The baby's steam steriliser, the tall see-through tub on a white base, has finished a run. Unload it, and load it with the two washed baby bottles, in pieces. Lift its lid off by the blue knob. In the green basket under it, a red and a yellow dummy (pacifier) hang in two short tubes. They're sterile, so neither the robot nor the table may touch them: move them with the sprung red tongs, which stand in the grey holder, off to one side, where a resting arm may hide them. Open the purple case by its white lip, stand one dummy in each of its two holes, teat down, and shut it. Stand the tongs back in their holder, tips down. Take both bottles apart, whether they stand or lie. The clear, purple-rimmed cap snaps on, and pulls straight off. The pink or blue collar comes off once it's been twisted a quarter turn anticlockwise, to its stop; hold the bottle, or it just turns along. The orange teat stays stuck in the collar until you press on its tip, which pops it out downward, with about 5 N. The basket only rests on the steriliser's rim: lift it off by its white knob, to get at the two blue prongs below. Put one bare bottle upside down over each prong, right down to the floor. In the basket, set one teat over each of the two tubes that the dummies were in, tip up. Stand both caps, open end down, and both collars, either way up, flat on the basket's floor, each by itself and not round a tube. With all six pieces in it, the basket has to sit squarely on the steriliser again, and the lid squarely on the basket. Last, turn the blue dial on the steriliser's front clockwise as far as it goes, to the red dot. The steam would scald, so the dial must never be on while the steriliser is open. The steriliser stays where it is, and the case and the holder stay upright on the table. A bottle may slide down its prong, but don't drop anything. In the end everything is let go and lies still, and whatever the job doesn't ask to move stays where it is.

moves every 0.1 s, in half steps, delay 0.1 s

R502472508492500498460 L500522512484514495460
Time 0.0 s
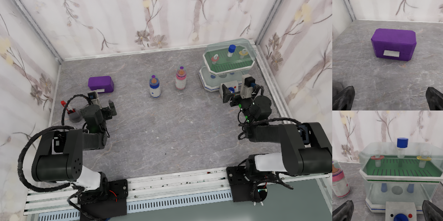C563 R567683375475509596597499525097 L415704364476540589597504525096

R505444513482502496460 L500544521467528491460
R506420515461502492476 L485550550464532488460
R509432511438502487500 L478548572466532489460
R511468519415502484500 L490558568476526490460
R511500528401504482500 L500564553483520494472
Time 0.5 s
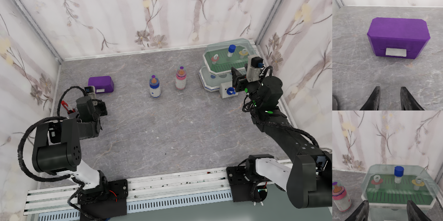C563 R567658381476518595597497525054 L408712374487556582599501515011

R506522556403504483500 L511546528491516496489
R502530577413504485500 L510516517496512497500
R502552581428504486500 L504486516504508500500
R500558578439502486500 L501480518507506501500
R497550564456500488500 L500482516507504501500
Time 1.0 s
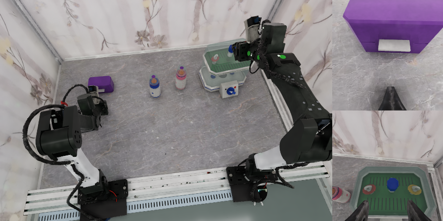C563 R568655402481559578597501523054 L410720375493562578600500510000

R494538559469500490500 L500482516507504501500
R495540540477500492500 L499484514507502501500
R495544528481500495500 L499486510
R496546514486500496500 L498492505
R496542509491500496500 L498492505
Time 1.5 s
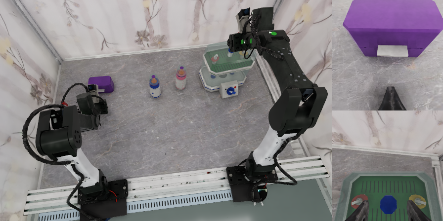C563 R568663413483570569597501523054 L410719377494560580600500508000

R496534505 L498494505
R495534503 L499496503
R496538500
R496538500
R495524503
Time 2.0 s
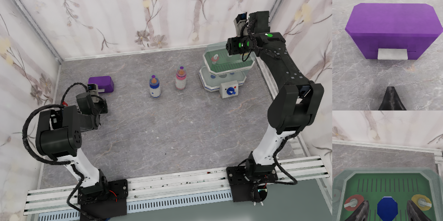C563 R568669412484573567597501522054 L410718377494559581600500508000

R495510503
R496502505
R495504503
R496506500
R496506500
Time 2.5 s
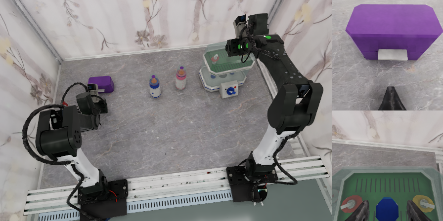C563 R568670413484572568597501522054 L410718378494559581600500508000

R496504500
hold
hold
hold
hold
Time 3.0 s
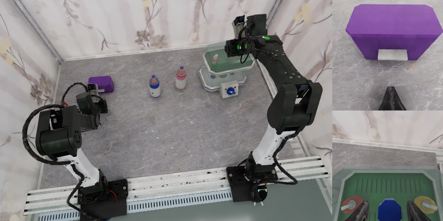C563 R567670413484572568597500523054 L410718378494559581600500508000

hold
R500502500498500501462 L503508514495502498500
R499502498498500501462 L508516530493504499500
R500502500498500501480 L505514541493502499500
R499502498498500501489 L505516538492502498500
R499502498498500501489 L503512535493502499500
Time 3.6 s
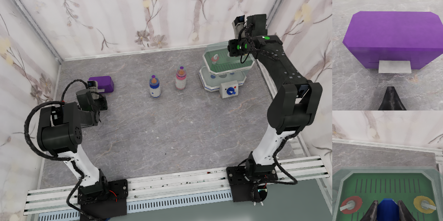C563 R568670413485572568597499523028 L408718383494558581600500508000

R499502498498500501489 L506510536493502499500
R499486498 L508512523493500499500
R499472498 L509512509493500499500
R499442498 L505508502
R500414496 L504506500
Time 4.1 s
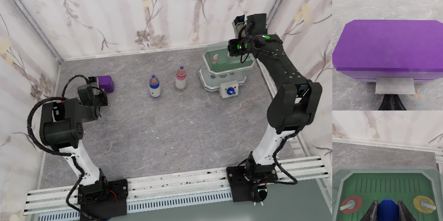C563 R568670413485574566597500523028 L409718388494559580600500507000

R500386488498500501490 L505484502499500498500
R501366481498500501490 L505462502502500499500
R500362491508500502490 L504442511506500499500
R501376502513500502490 L505420520512500500500
R500420500510500501490 L503412535514500501500
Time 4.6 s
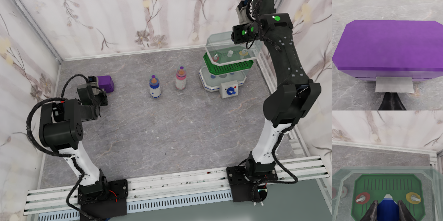C563 R567651413485575565597500523028 L409716388494560580600500508000

R500452500508500502490 L502412545517500502500
R501472497508500502490 L501422547516500500500
R501470502510500501490 L501434543514500501500
R499462507513500502490 L502448540512500500500
R500456509515500503490 L503460537509500500500
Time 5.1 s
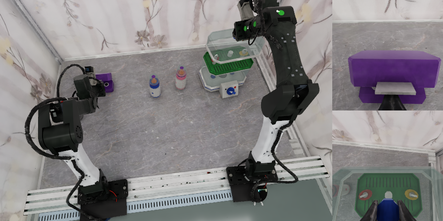C563 R568651412485577562597500523028 L408704396494553585600500507000

R500456509515500503490 L503472535509500500500
R500460509515500503490 L502486533
R498466508513498502490 L504498528
R499468507513498502490 L503496526503500498500
R497474504510498501490 L504498523
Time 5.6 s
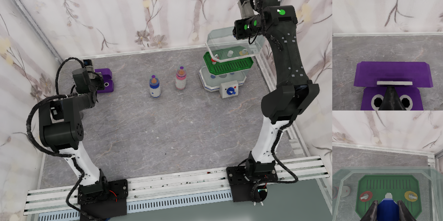C563 R567648413484575564597500523028 L407700403494548587600500507000

R498480501507500501490 L505500520
R499486498 L505498520502500499500
R502488495 L505498518
R504490495 L505498513
R502490495 L505500509
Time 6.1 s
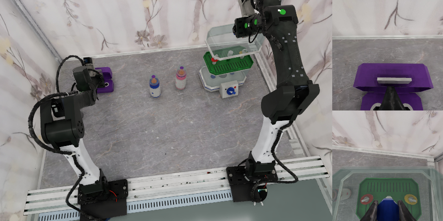C563 R567647413484573566597500523028 L407700405494548588600500507000

R501494497 L504500507
L505500504
R503504501 L505500504
R501506502 L505500504
R501508502 L503500505
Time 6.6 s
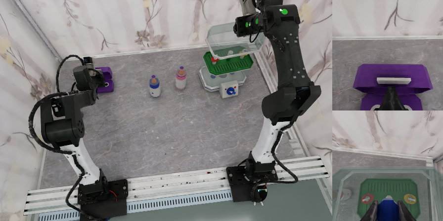C563 R567645413484572567597500523028 L408700406494547588600500507000

R501506502
R503506501
R501506502 L501504497
R500506500
R501506502
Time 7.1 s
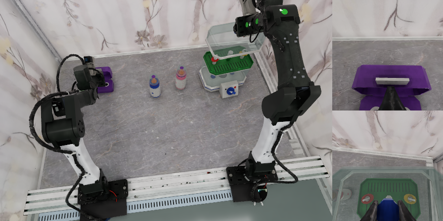C563 R567645413484572567597500523028 L408700406494547588600499507000

R501506502
R501506502
R500506500
R500506500
R500506500
R500506500
R500506500
R500506500
R500506500
R500506500
R500506500
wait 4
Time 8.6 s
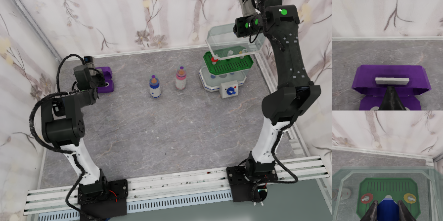C563 R567645413484573567597500523028 L408700406494548588600499507000

hold
hold
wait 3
R500498472 L498496476
R503498443 L498492451500498500500
R506488400 L505484415487488498500
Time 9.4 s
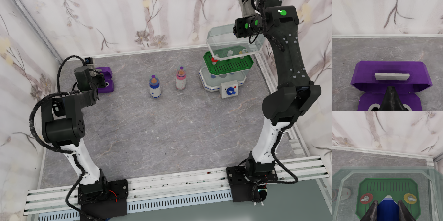C563 R567649410484575565597500523028 L409705402494552585600499507000

R508460376507500501490 L513454401481480495500
R507452370516500500490 L513436380467470494500
R505462371519500501490 L515452356450462489500
R505508387514500501490 L496472342445462487540
R506546405509500500490 L478486334441462489540
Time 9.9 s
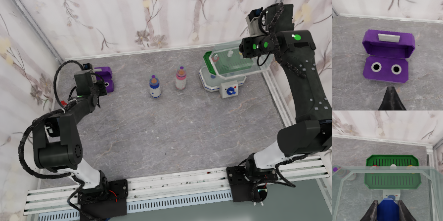C563 R569646382484572568597500523028 L413694381486566574598497521014

R504582426 L456484341449468492535
R503598441 L442474351458472491511
R503600448507500501490 L419464371472480495506
R503596448510500501490 L409456391483490498500
R501592449510500501490 L400468412491496500500
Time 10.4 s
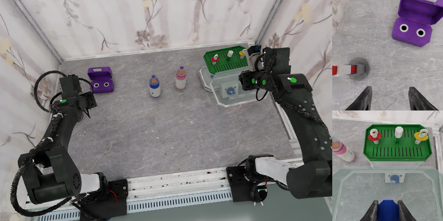C563 R570669364485574566597500523028 L400690355477581554592500539050

R501590449510500501490 L397478427496500500500
R501586456509500500490 L423508465
R500582459507500501490 L451530498499508498500
R499570473505500502490 L482528517499510498500
R499562482505500502490 L495520516502508499500
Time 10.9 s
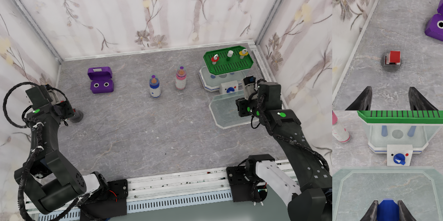C563 R571690351485573567597499523028 L385692347476583550591500543050

R498552492505500502490 L500500512504506500500
R496546497 L499490507505504502500
R497538502 L499490507505504502500
R496534505 L500492504
R497528506 L500492504
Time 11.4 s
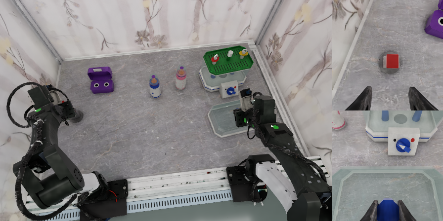C563 R571701348485572568597499523028 L385693348477583551591500541050

R497524506 L501494502
R497522506501502502490 L500496500
R497522504498502501490 L499496498
R497518504 L499496498
R498512501 L499496498
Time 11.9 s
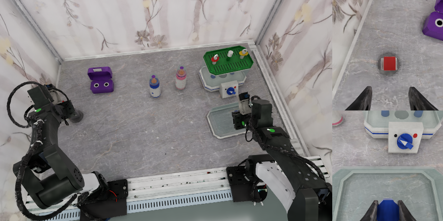C563 R571706348485571569597499523028 L385692349478582552592500540050

R499506503 L499498498
R497506502
R498506501
R498508501
R500506500
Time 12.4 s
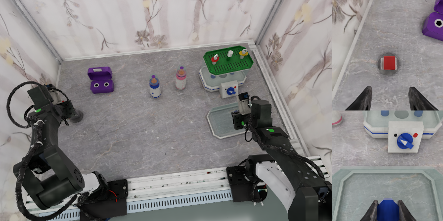C563 R571706348485571569597499523028 L385692349477582552592500540050

hold
hold
hold
R499500498498498501527 L493510513
R499500498497498499527 L488522527503498501500
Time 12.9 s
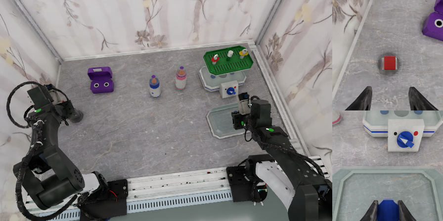C563 R571706349485571569598499522035 L385692349477582553592500540050

R498504497497498499518 L485534534
R500512488493498499500 L486546536
R501518486490498499500 L489546529
R500518484490498499500 L492540527
R501488486490500499500 L493536525
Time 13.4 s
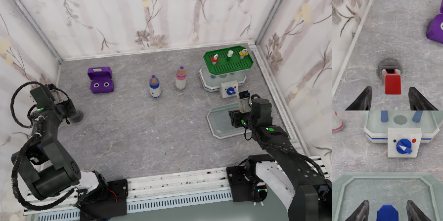C563 R571704350484569571597499522053 L382697353477581553592500540050

R501456490493500499500 L492534523
R501424518492500498500 L493532520
R502414540490500499500 L495532516
R500422562482500496500 L497530515
R500440569475500496500 L498530513
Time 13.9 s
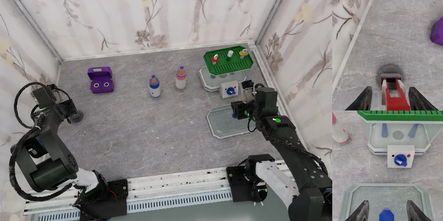C563 R570688357484570570597499523053 L380702356476581554591500541050

R500442578475500496494 L500528512495500498500
R502438581477500497494 L500528509495500498500
R503436588479500496500 L502524508
R502444589479500496500 L500518509
R500456590475500496500 L502514508
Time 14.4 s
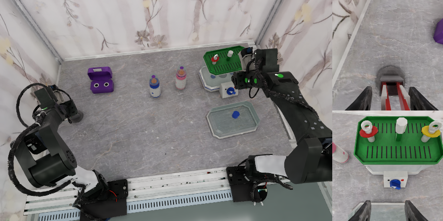C563 R569672380485577562597500523048 L380704357477581554591499541050

R501464587472500495500 L501514506
R502468589471502493500 L503514505
R504470585469502494500 L503514505
R503478588476502495500 L503510505
R504484592484502495500 L500504504
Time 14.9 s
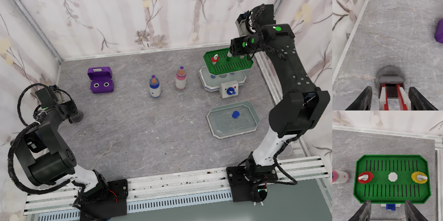C563 R567658406486581557597501523048 L380706357477582552592500540050

R506530556488502495500 L497498504
R508568526490502494500 L497496504
R509594488485500494500 L497494504
R507572492495500496500 L497494504
R506530499507500496500 L497494504
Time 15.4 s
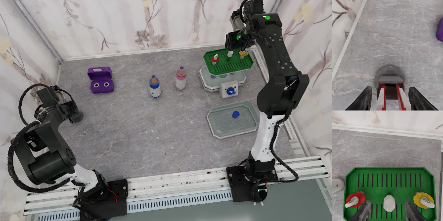C563 R567674413487587547597502523048 L380707357477582552591500541050

R505504502514500497500 L499496503
R506494503514500497500
R507500501510502497500
R506504499507502496500
R506508494
